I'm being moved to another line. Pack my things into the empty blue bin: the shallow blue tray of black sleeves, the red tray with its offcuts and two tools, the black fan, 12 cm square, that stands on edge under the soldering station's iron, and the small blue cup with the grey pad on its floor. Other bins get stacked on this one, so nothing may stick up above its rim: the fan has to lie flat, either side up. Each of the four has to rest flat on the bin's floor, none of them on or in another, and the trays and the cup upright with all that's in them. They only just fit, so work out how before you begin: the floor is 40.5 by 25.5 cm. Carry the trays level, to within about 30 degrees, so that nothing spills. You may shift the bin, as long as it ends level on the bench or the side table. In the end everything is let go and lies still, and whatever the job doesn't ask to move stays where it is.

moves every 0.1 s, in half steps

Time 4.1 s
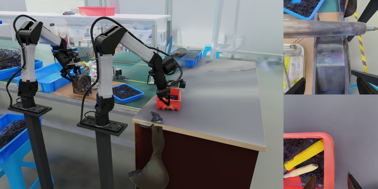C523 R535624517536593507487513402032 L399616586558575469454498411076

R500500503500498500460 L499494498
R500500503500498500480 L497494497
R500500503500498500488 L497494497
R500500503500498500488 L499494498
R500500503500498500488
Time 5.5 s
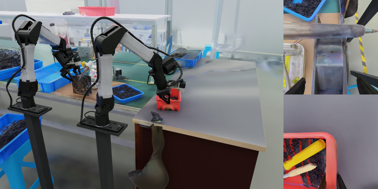C523 R536624517536593508487513402012 L399615585558575470456498410065

L500500500500500500460
L500500500500500500460
L499502498498500501461
L499502498500500500462
L500502500500500500462
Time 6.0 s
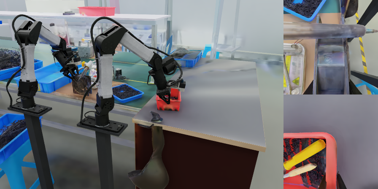C523 R536624517536593508488513402012 L399615585559575470456499410039

L482494507500496500490
L467486514500494500490
L440486528500488500490
L419486543503482497490
L415458539510480500490
L422428525516482500490
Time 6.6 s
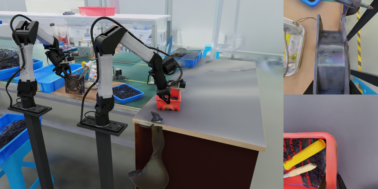C523 R536624517536593508488513402012 L385615587559576473467491406039

L438384510519480505490
L451348507527476504490
L459342523526458510490
L455352534520440515490
L454382548508424516490
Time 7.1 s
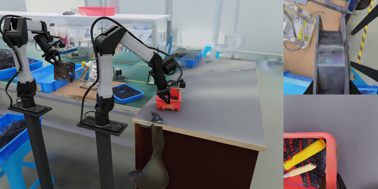C523 R536624517536593508488513402012 L373591587552585493489498401039

L452404552503414516490
L453422559502410512490
L453426562502406509490
L455430568508404504490
L456432575513404500490
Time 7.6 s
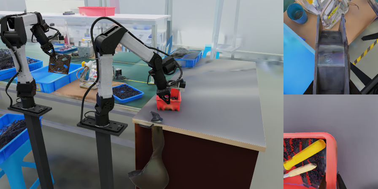C523 R536624517536593508488513402012 L365583596539591516541498409039

L455436578515404496490
L454436579516402492490
L455440584521402488490
L453442585524404485490
L453448585526404481490
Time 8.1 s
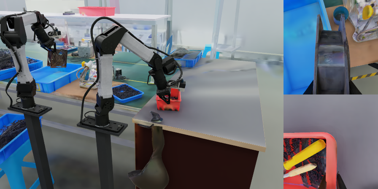C523 R536624517536593508488513402012 L358579611525588541584502446039

L452456583526406478490
L454470582525408474490
L455482578524410470490
L458490578525412467490
L458494581528412464490
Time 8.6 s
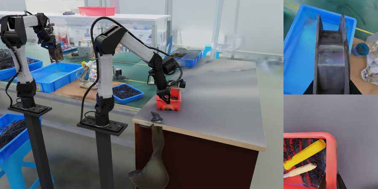C523 R536624517536593508488513402012 L352577627510575565599490496039

L459500586529414463490
L463506585529418460490
L468506584533420458490
L466504582536422455490
L470504579540424454490
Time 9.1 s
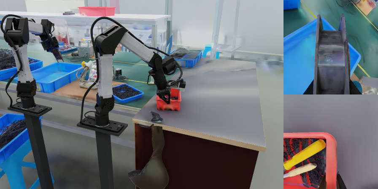C523 R536624517536593508488513402012 L349583644495562579585462535039

L470504579542424453490
L473506577543428449490
L473508574545428448490
L473508571548430448490
L475508570549432447490
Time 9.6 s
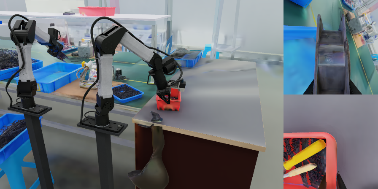C523 R536624517536593508488513402012 L348591659481545587550428548039

L475522564547438451490
L476536559546442455490
L475540542535454466490
L475538526525464477490
L476506515520474489490
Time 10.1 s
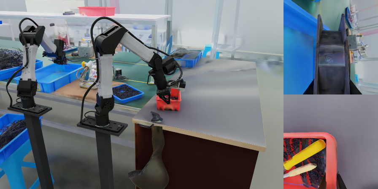C523 R536624517536593508488513402012 L348606668470537588519412544039

L479474512517480496490
L482456512517484502490
L483450514517484502490
L485450513518486503490
L486450514518486503490
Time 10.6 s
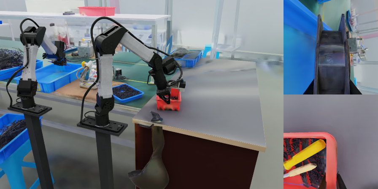C523 R536624517536593508488513402012 L347606668467536587516411542039

L487456513514488504490
L489468509508492504490
L493470511508496501490
L499474511507498499490
L500482510
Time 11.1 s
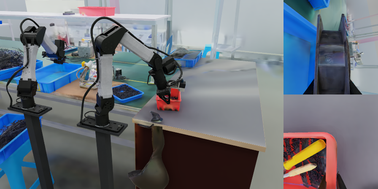C523 R536624517536593508488513402012 L345602669462531587515409539039

L499490506
hold
hold
hold
L500520497501500502490
L501536494
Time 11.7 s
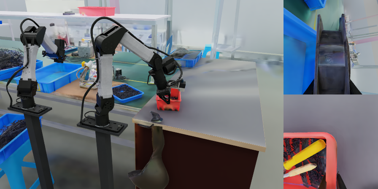C523 R536624517536593508488513402012 L345599671462527588515407535039

L498566488498500504490
L498600481491500505490
L497622477484500506490
L495628475479500507490
L493610479483502504490
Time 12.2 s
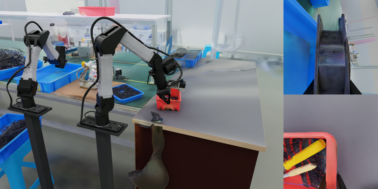C523 R536624517536593508488513402012 L345611671461524589514406532039

L489588483485502504490
L486574486488502505490
L487570487488502505490
L489572486485502504490
L487572485485502504490
